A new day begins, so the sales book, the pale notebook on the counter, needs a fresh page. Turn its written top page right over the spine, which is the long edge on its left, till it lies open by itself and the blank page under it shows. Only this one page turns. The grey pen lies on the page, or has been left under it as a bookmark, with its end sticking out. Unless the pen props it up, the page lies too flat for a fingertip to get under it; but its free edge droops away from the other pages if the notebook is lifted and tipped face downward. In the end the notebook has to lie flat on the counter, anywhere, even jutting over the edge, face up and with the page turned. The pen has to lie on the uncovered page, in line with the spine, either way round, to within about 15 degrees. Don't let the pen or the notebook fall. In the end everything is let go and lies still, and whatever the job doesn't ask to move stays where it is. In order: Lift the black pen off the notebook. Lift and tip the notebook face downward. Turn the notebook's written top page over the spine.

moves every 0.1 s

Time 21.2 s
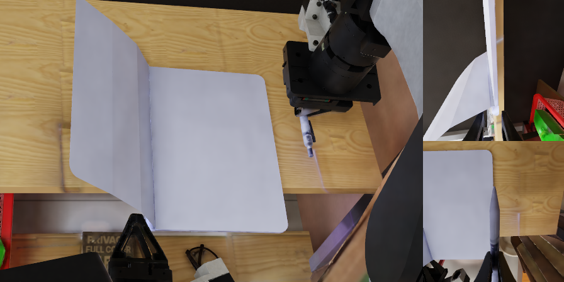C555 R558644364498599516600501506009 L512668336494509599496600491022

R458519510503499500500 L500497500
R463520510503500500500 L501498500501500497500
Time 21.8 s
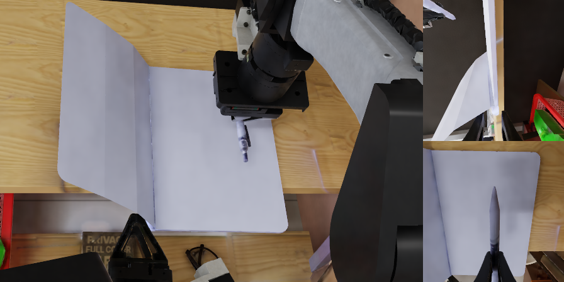C555 R540652365497598519599501510009 L512668336494509599496600491022

R491533506 L501498486
R494529504 L500498486
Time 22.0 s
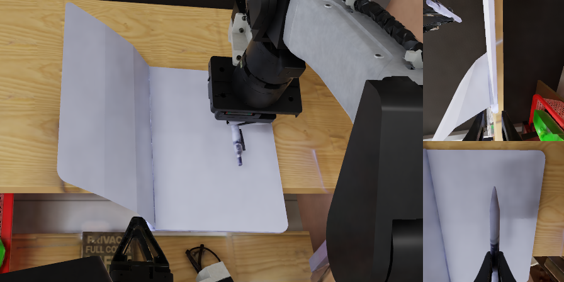C555 R540656365498598519600500509009 L513669334496509600496600491022

R493529504 L498497482
R493526504 L496495483501498498500
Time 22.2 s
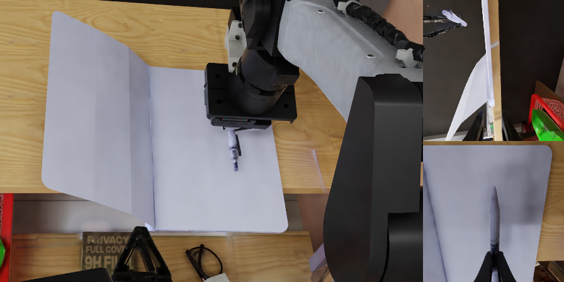C555 R539658366498598519600500508009 L514669332497509600496599491022

R493524504 L495494486502498497500
R494522502 L496492487502498497500
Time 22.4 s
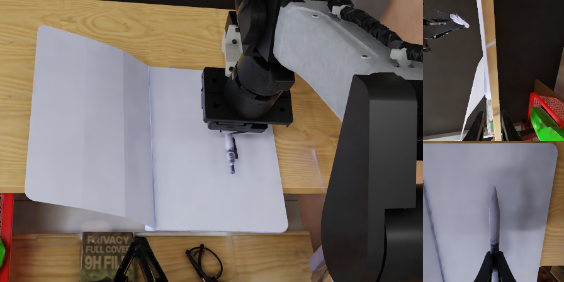C555 R539660366498598520600500508009 L514670329497509600495599491022

R495519502 L496491489502497496500
R496518501 L495491489502497497500
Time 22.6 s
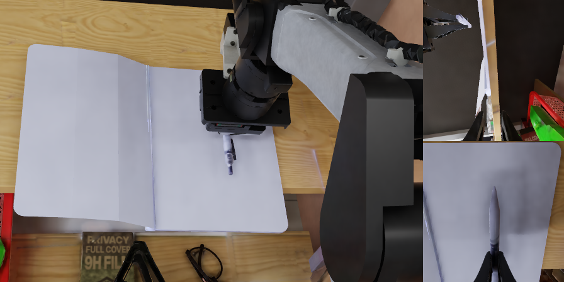C555 R539661366498598520600500508009 L514670327497509600495599491022

R496518501 L496490489502497496500
R496518501 L496490491502497496500
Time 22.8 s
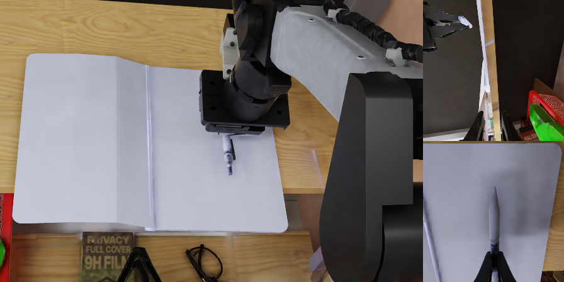C555 R539661366498598521600500508009 L514670326497509600494599491022

R496520500 L496489495502497496500
R496521499 L496489497502497496500
